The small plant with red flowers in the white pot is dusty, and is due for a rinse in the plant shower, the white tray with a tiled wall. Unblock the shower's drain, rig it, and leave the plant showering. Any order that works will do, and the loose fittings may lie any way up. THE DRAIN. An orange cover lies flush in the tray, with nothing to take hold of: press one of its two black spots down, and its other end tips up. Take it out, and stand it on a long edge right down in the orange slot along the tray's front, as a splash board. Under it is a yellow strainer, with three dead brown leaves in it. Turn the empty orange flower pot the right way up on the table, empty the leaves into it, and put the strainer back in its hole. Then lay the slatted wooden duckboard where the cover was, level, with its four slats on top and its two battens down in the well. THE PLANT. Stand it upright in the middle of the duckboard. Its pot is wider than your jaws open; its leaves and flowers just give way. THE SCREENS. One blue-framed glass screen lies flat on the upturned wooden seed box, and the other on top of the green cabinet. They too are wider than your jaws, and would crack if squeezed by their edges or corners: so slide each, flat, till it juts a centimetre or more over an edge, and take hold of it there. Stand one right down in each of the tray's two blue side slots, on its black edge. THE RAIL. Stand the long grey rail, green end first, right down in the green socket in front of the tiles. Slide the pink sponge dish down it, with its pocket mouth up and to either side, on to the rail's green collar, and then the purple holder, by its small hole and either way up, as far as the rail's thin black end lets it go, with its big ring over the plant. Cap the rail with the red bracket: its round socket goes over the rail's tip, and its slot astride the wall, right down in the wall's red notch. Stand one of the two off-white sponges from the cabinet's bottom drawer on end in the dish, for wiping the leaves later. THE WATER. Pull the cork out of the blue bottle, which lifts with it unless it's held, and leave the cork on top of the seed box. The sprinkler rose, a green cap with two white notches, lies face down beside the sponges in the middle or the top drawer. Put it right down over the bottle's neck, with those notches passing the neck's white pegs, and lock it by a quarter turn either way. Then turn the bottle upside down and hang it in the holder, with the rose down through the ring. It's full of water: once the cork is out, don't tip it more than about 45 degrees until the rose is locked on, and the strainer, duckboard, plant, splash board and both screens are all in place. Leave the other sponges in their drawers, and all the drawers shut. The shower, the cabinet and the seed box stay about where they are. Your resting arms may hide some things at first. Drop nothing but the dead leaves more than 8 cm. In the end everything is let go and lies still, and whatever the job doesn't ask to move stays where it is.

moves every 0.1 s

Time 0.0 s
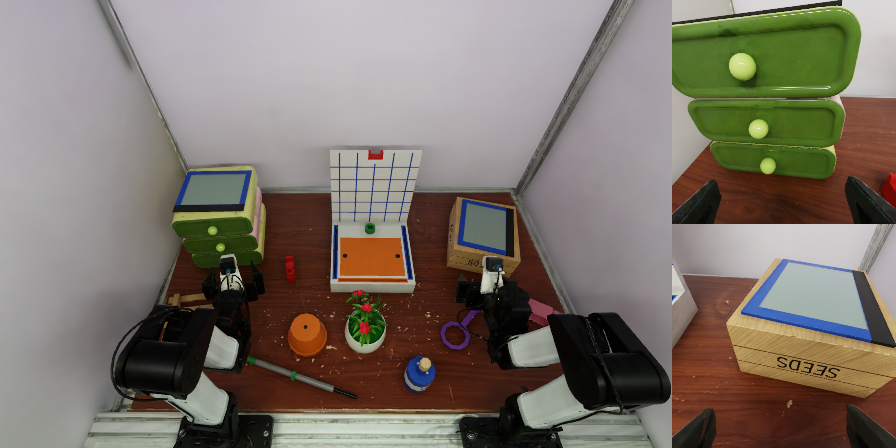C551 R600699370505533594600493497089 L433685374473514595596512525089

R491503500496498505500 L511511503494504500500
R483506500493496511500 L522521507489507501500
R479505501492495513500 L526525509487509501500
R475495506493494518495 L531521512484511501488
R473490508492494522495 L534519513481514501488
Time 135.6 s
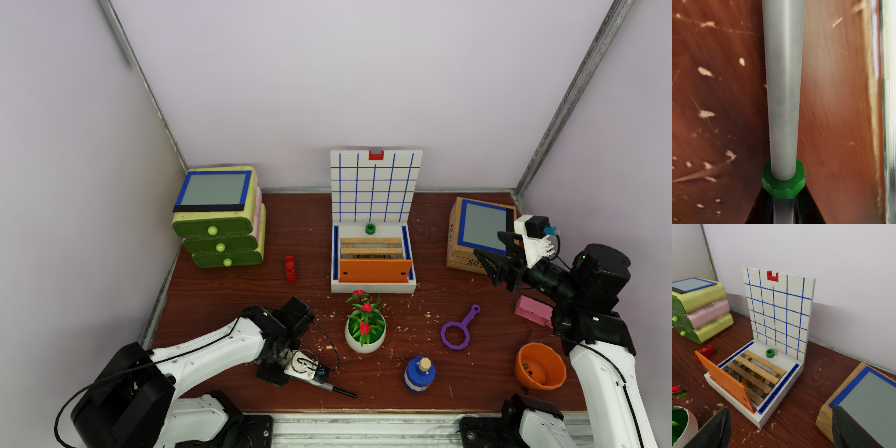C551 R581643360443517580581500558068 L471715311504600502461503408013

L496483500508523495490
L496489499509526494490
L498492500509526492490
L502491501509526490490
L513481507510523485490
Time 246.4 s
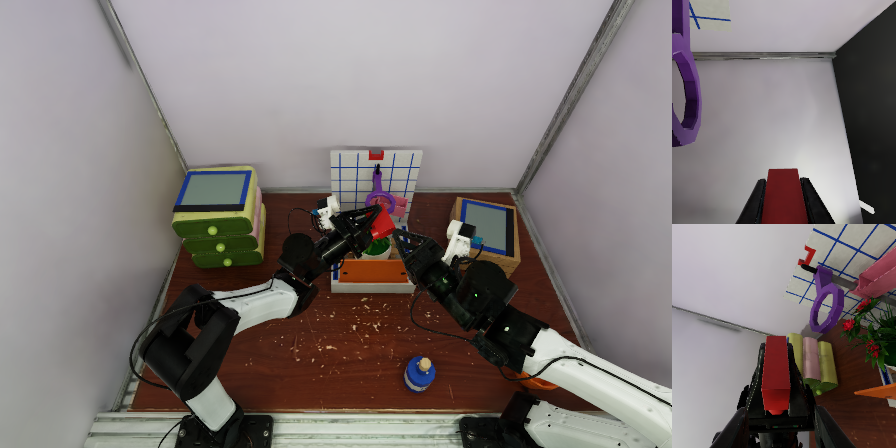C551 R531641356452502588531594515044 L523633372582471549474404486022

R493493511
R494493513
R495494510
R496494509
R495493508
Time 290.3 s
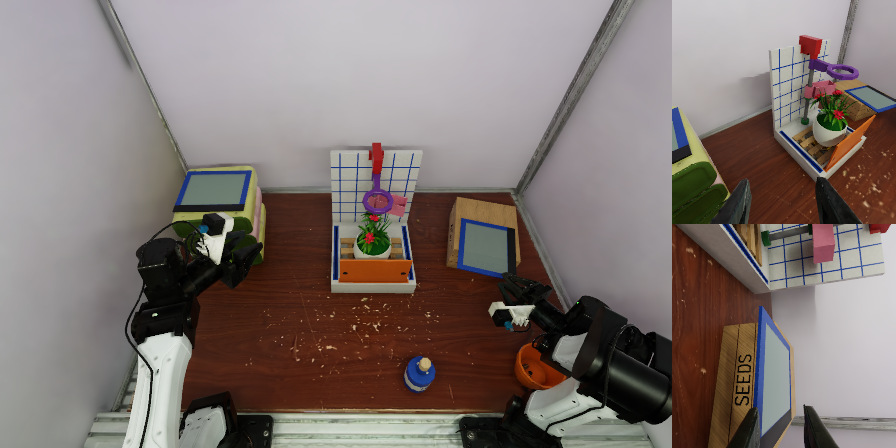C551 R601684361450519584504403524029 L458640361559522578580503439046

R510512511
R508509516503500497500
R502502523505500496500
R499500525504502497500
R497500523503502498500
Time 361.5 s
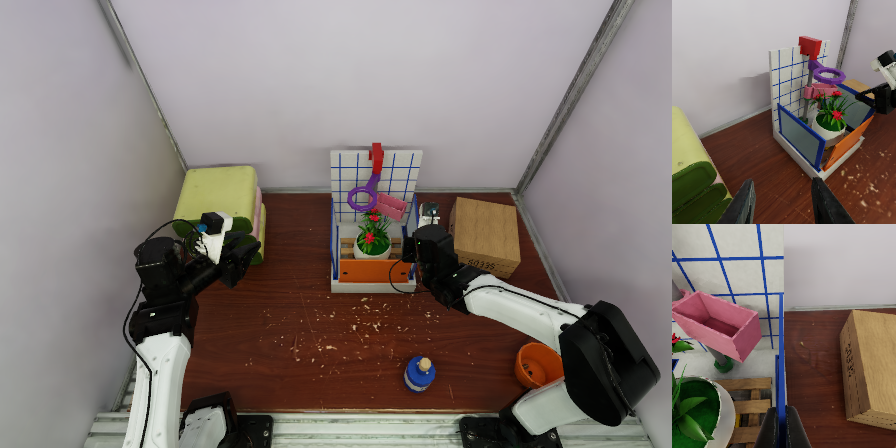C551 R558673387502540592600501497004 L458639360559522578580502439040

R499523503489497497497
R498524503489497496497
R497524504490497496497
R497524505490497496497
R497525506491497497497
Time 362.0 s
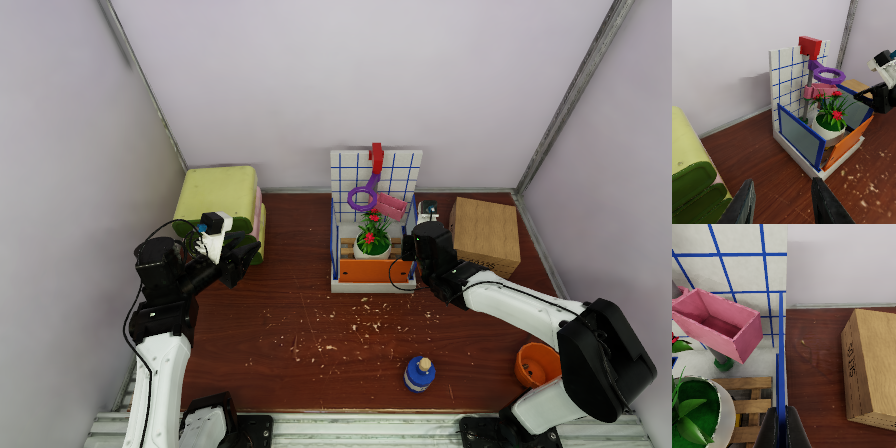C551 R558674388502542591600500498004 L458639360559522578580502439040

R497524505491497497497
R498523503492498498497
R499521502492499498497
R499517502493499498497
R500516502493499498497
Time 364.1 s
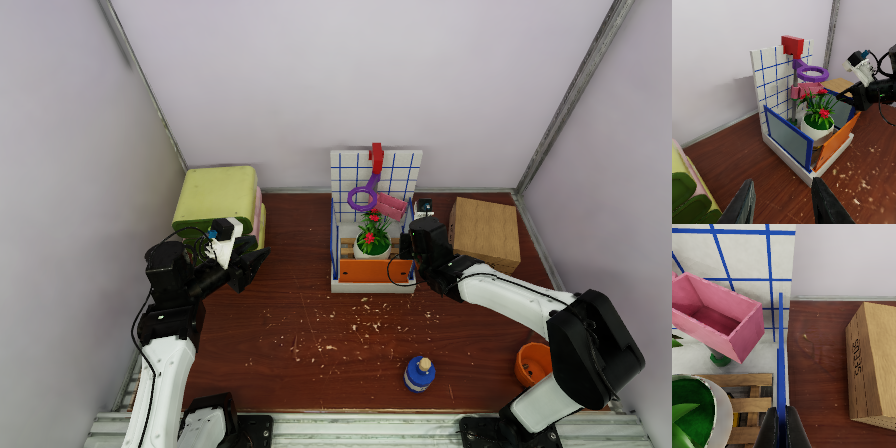C551 R557678390501548588600498500008 L464643358566520572573503432042

R501502498499500499527 L537532484501518500510
R501499499500500500519 L536532484501518501505
R500489502504501502500 L525524489501513501500
R500481492505501502500 L525524489502513501509
R500477481504500502500 L528528487502514501509
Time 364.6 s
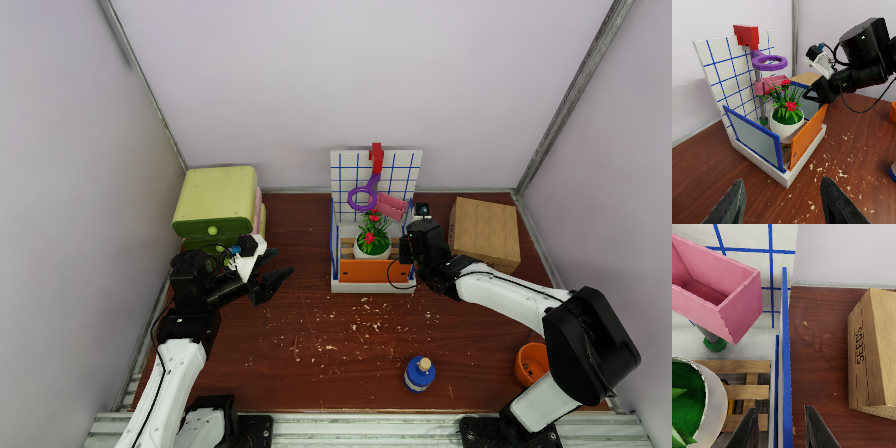C551 R557682388502553585600496500030 L476651352579519558559505419055

R502475472503501501500 L534535483501517501505
R501472463500499499500 L536536482501517501510
R501471464500498498500 L535533483502517501510
R504474466499498497500 L535531482503517500505
R504478468498495495500 L535531482503517500509
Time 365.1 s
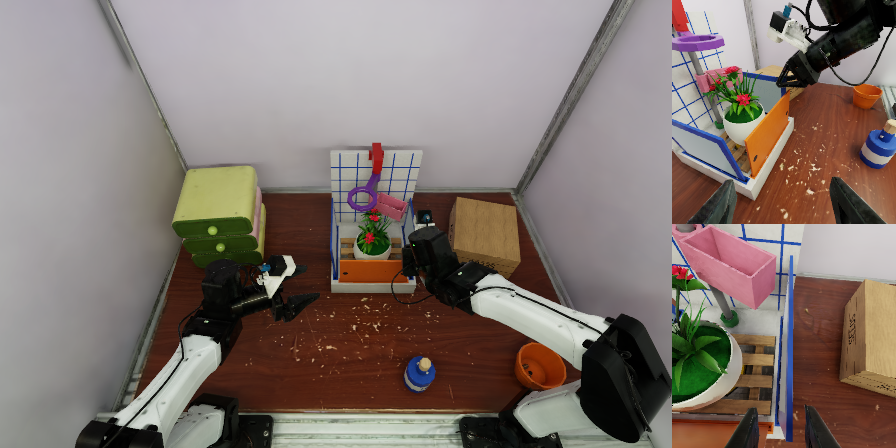C551 R556676375499558581600494506030 L490663345590520539539505408068

R501481470497492494500 L535530480504517500509
R498481471496489494500 L535529479504517500505
R497482481498491496500 L523520485504512500500
R496479483499490497500 L523520484503512499509
R495476483499488498500 L526521481503513499509
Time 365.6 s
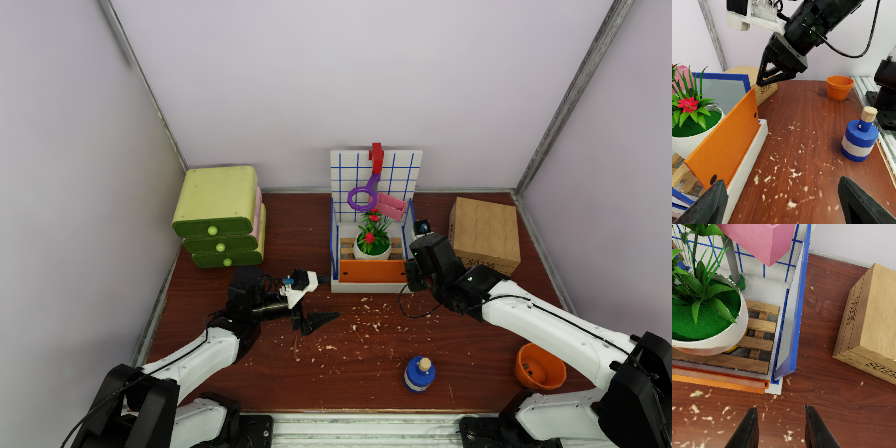C551 R556676367497567574598487516030 L500670340595519524523508403079

R493474480498486498500 L533528475502516499505
R493474486500488499500 L523524479501512500500
R493476485499488499505 L522521480501512499500
R494480482498487498505 L525520479502513499500
R494480478497485498500 L531527474500516499500
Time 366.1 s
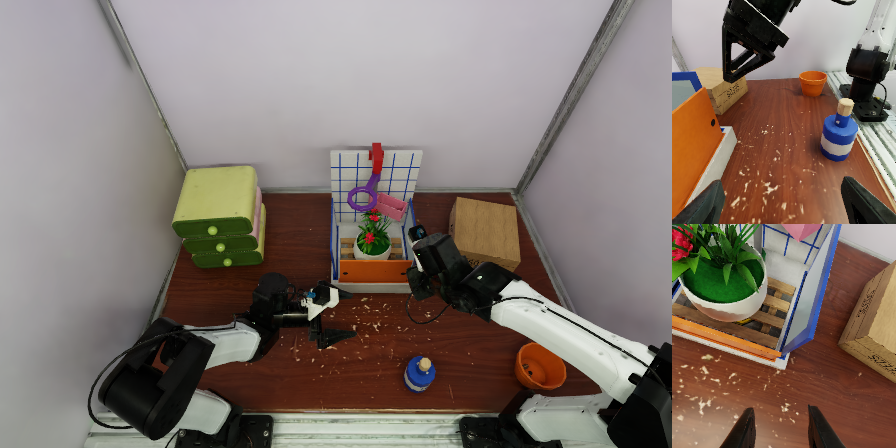C551 R554675359490575565593485532035 L512680331598518504503507400083

R495478484500488499500 L523521479500513499500
R495478483499488499500 L523517482501512498500
R495480481498487499500 L526514482502513497500
R494481478497485498500 L532521477501516497500
R496481483499488500500 L523518480500512498500
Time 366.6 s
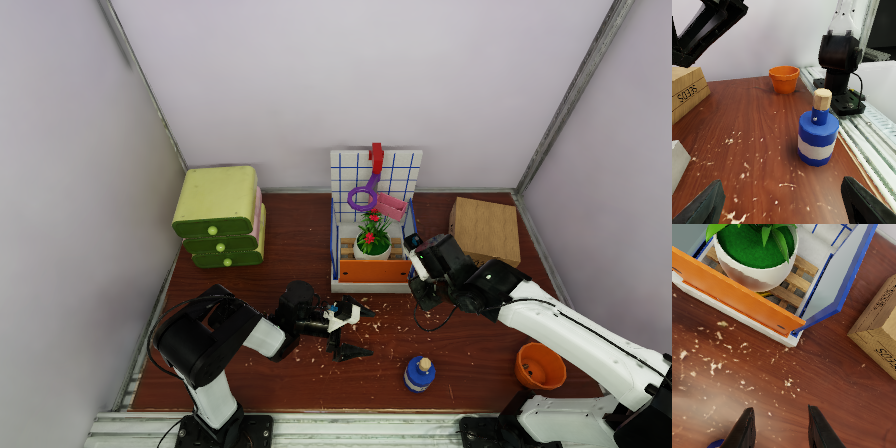C551 R553674352486582555587484547035 L523689324598517487485506401083

R496482482499488500500 L521519480499511498500
R496483480499487500500 L523519479499511498500
R495483477498485499500 L528527476497513499500
R495482482500488500500 L520523480497510500500
R496483481499488500505 L520522480496508500500
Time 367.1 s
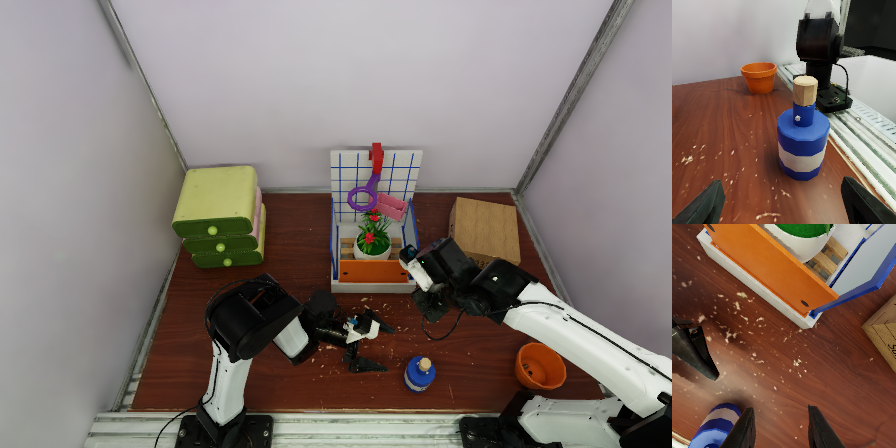C551 R551674345483587545580485559035 L532696317595516474472506404083

R497485479499487500505 L523521478497508500500
R497486475497485500500 L529527474496509501500
R497485481499488501500 L520524479495506503500
R497486476497486500500 L508516489496502503500
R498489469495483499500 L500509496497499502500
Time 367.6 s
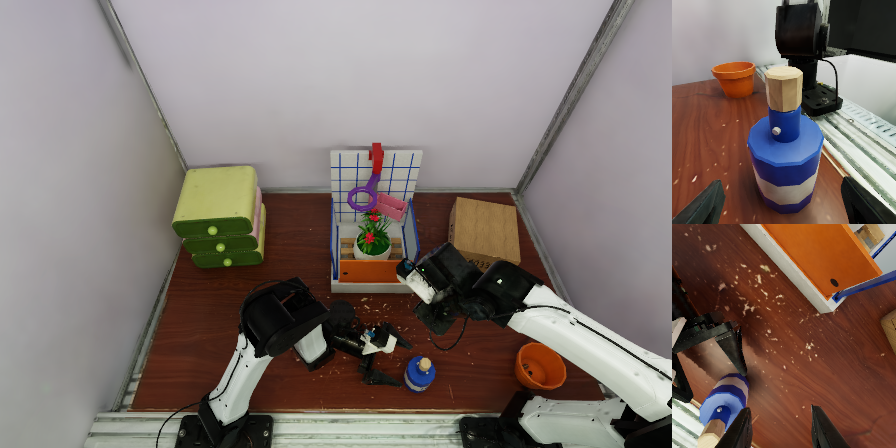C551 R551675337482592535571488570039 L540702310592514463462506408083

R498491461493479498500 L498508498497499502500
R500493457492478497500 L498509498497499503500
R500495459492478498500 L498511497496499504500
R499496463493479499500 L498510497497499504500
R499496473495484500500 L498509497497499503500
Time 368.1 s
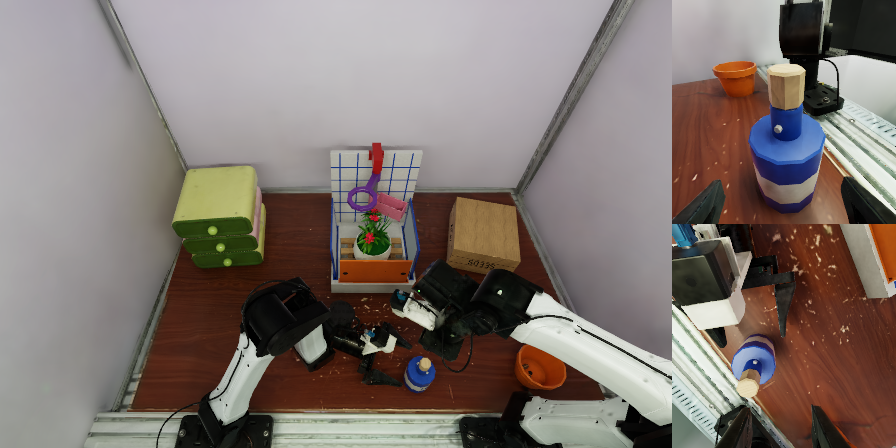C551 R549677322483597514549496587039 L540702310592514464463505407083

R499500480497487501500 L498506498498499502500
R500503485498490501500 L498505498
R501505487499492501500 L498502499
R501506488499493501500
R501504490500494501500
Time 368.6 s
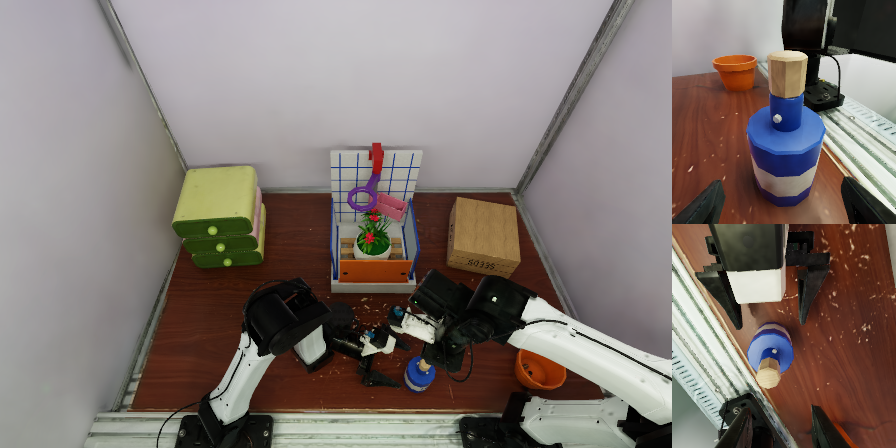C551 R549680316485599507541500591039 L540704310592515464463502407083

R500503492500494502500
R500503492500494502500
R500504492500494502500
R499503493501495502500
R498500495502496503500
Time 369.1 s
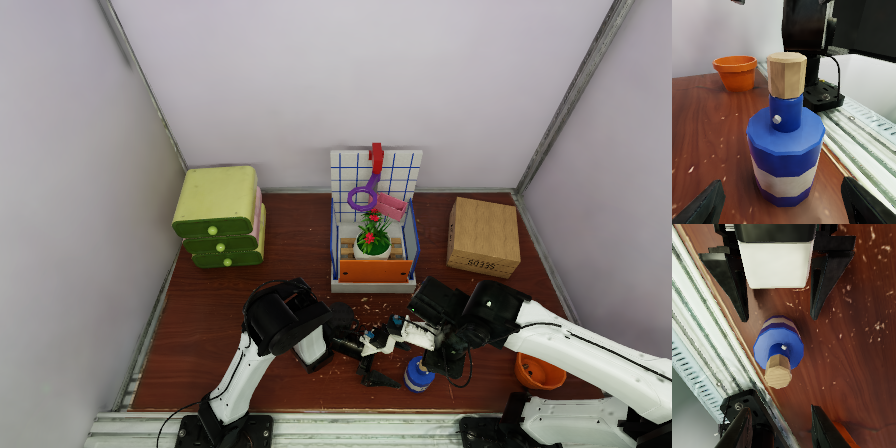C551 R549683314487599503538502592039 L540704310592515464464503407083

R498498498502496504500
R498497499503497504500
R498496500503497504500
R498496500503498504500
R497496501502498504500
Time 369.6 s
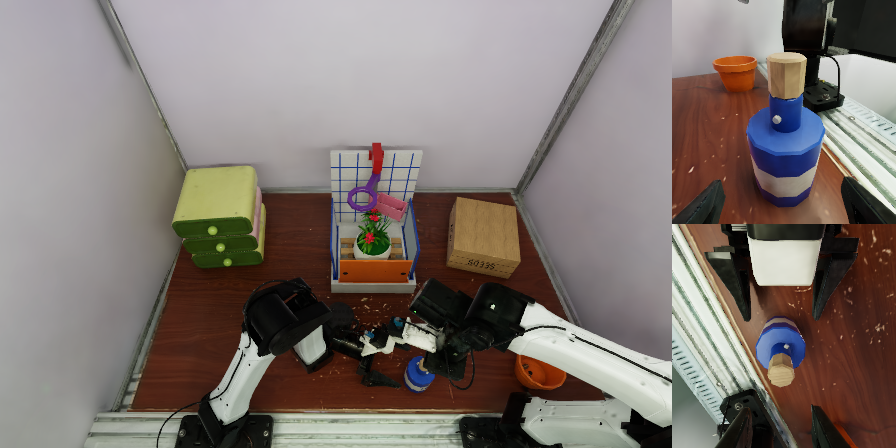C551 R549683313485599504537502593039 L540704310592515464464503407083

R497499501502498502500
R498500500
hold
hold
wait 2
R496509503501501501500 L508501498500499500500
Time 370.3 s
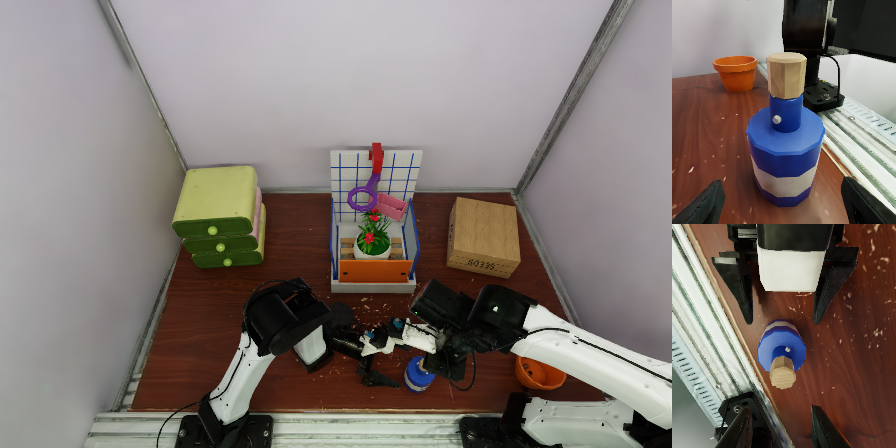C551 R548683313483598505535501594039 L540704310592515464464503407083

R493517505501501502500 L514501496
R492517505 L515502497
R492515505 L517501497
R493514505 L517500499
R495515503 L517500498
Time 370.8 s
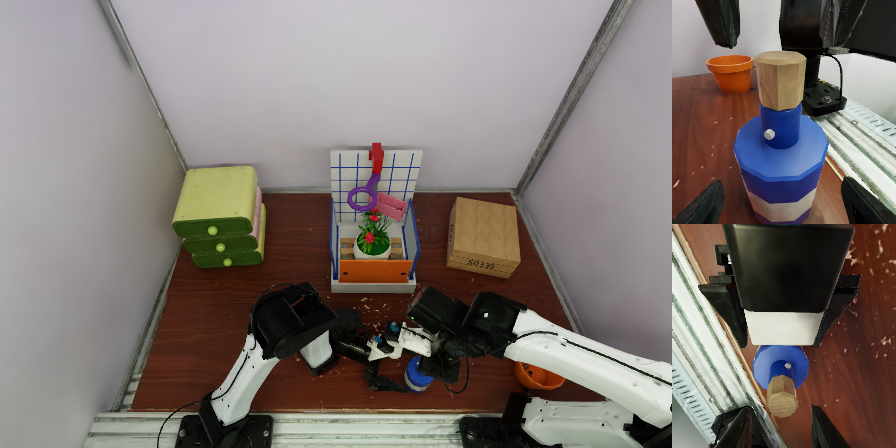C551 R547689314482598506535501594039 L544705307592515464463503407083

R496511502500501500500 L513500499
R497508502500501499500 L511500500
R498509501 L510500501
R500511500498501498500 L512499501
R500509500498501498500 L513499499
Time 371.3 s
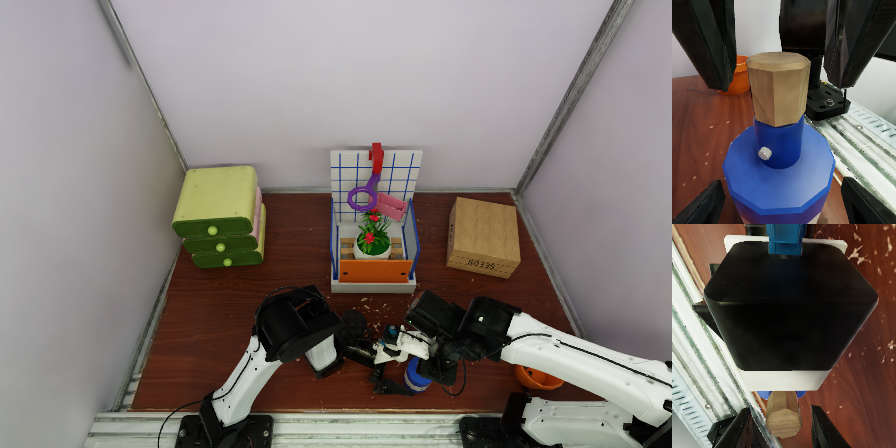C551 R547692314482598506534501594039 L547705306592515464463503407083

R499506501 L513499499500500499500
R499504501 L510500499
R500503501 L508500501
R500503500 L505500502
R500503500 L505499502
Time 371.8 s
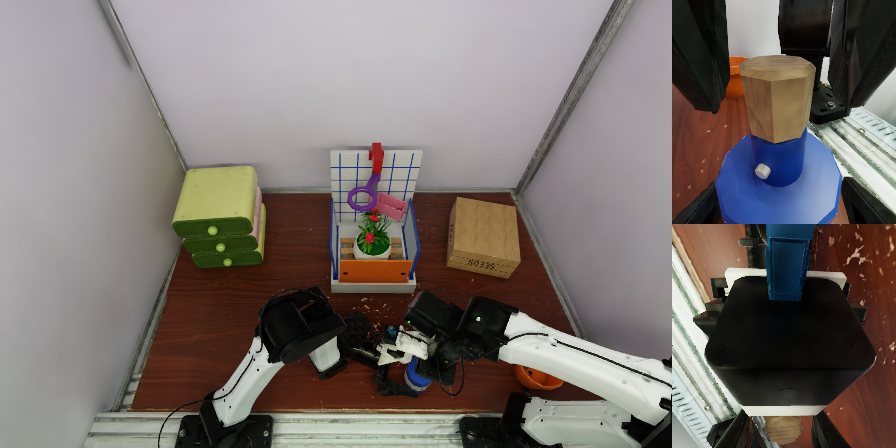C551 R546692314482598506534501594039 L549705305592515464463503407083

R500503500 L505499502
L505499502
L504500501
L502500500
hold
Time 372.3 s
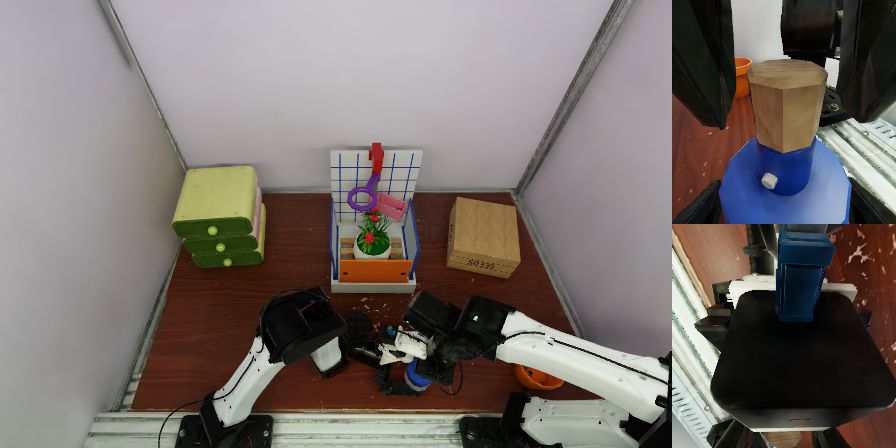C551 R546693314483598505535501594039 L550705305592515464463503407083

hold
hold
R500500500500500500471 L500500500500500500464
R500500500500500500471 L500500500500500500464
R500500500500500500485 L500500500500500500482
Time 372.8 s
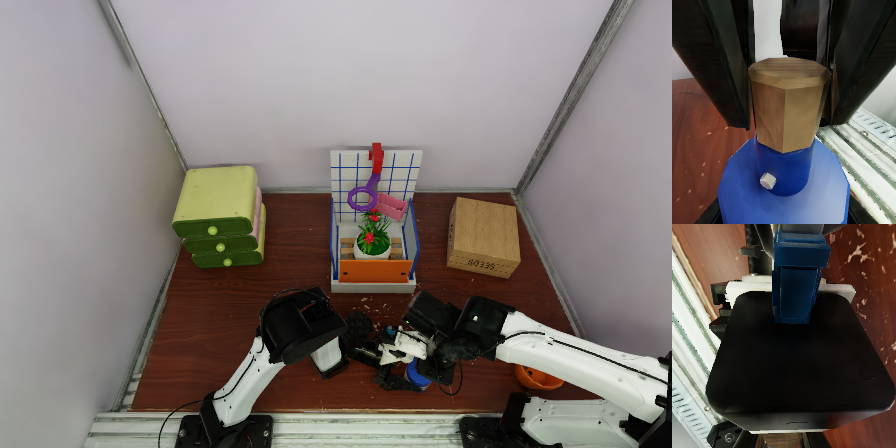C551 R546693314483598505535501594022 L550705305592515464463503407060

R500500499500500500489 L500500501500500500489
R500500500500500500489 L500500501500500500489
R500500500500500500489 L500500501500500500489
L497513499497499506490
L493524498494498510490
L492529497493498512490
R502495499 L492528497493498512490
R503491498499500499490 L492528497493498512490
R503486498 L492528497493498512490
R503482498 L492528497493498512490
R502478498 L492528497493498512490
R501476498 L491528498493498512490
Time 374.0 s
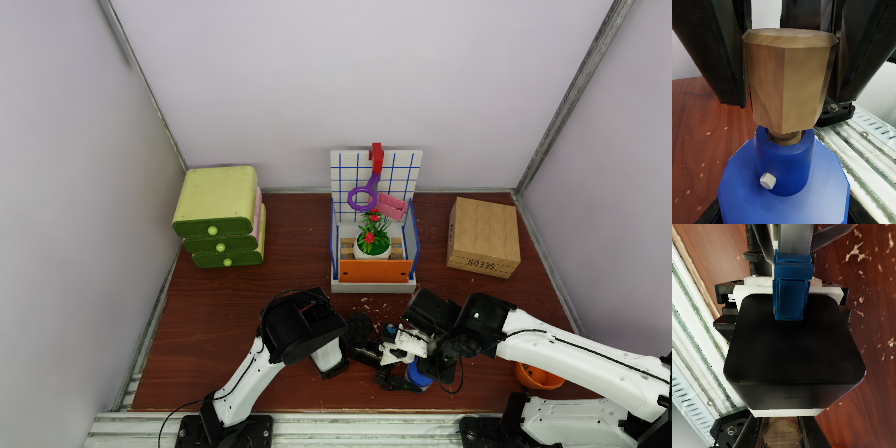C551 R546691314484599504535502594022 L550705305592515464463502407060

R502480498 L491528498493498512490
R502483499 L491527498494499511490
R501484500 L491527497494499511490
R499484501501500501490 L492527497494499511490
R498485502 L492527497494499511490
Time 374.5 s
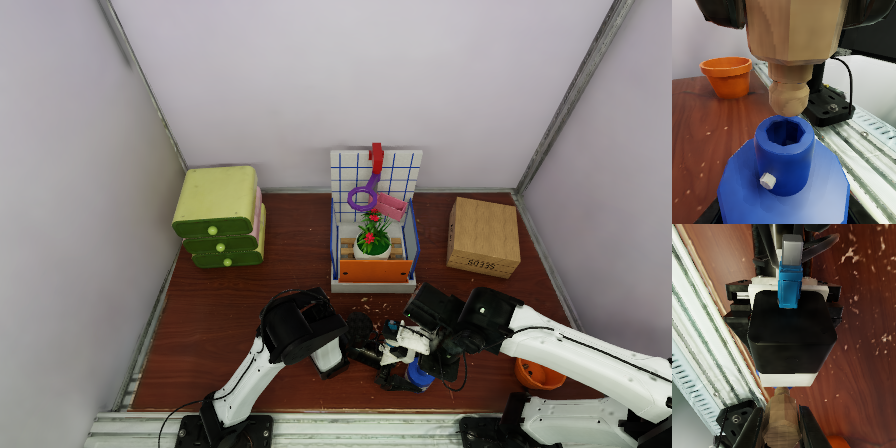C551 R547686314484599504535502594022 L550705305592515464463502407060

R499489502 L492526497494499511490
R499491501 L492527497494499511490
R500493501 L492527497494499511490
R499493501 L491527497494499511490
R499492502 L491527498494499511490
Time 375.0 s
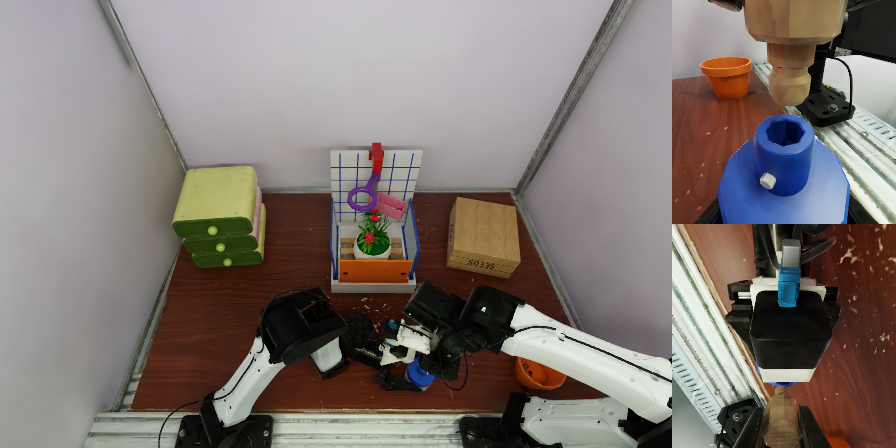C551 R547686314484599504535502594022 L550705305592515464463502407060

R499493502 L492527497494499511490
R499494502 L492527497494499511490
R500497500 L492527497494499511490
L491527497494499511490
L492527497494499511490
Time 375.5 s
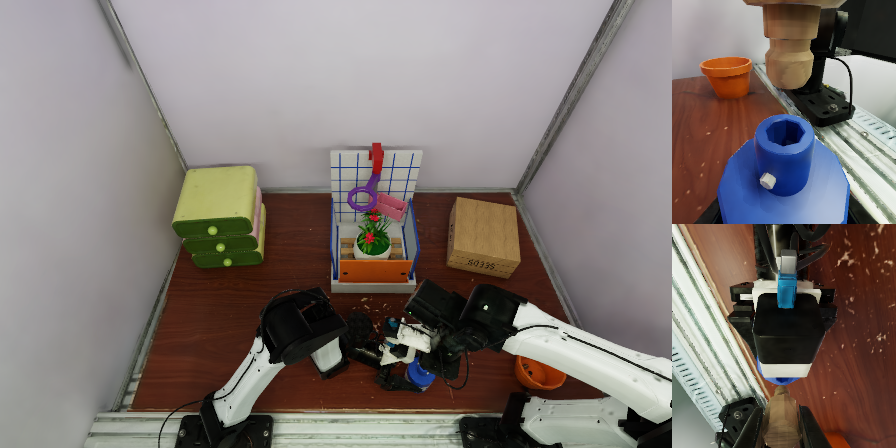C551 R546684314484599504535502594022 L550705305592515464463502407060

L492527497494499511490
L492527497494499511490
R507498514500505499490 L494516498496499507490
R515497527499509498490 L497506500499500502490
R520496535498511497490 L500498501501500499490
R521498535497510497490 L499499501501500500526
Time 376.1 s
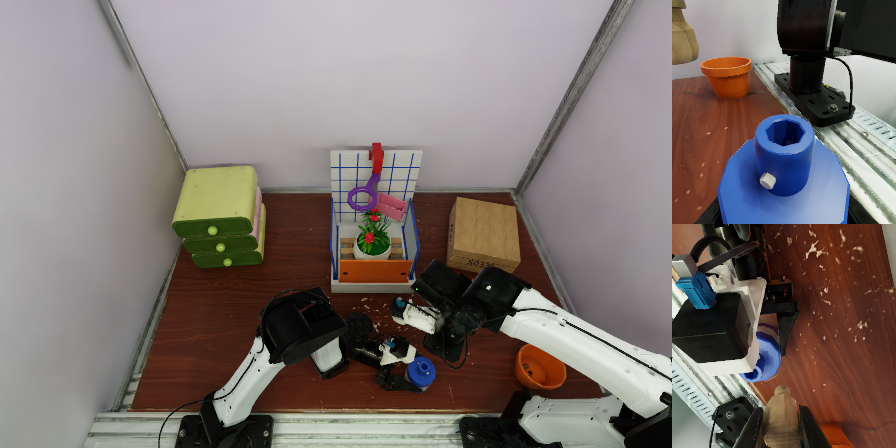C551 R552683322486599505547502588022 L550705305592515464463502407064

R521500533497510497490 L499499500500500500526
R521500533497510498490 L499499501500500500517
R522500534497511498490 L489496504501501499500
R522500534498511499490 L478494507502502498500
R522501534498512499490 L469492509502503498500
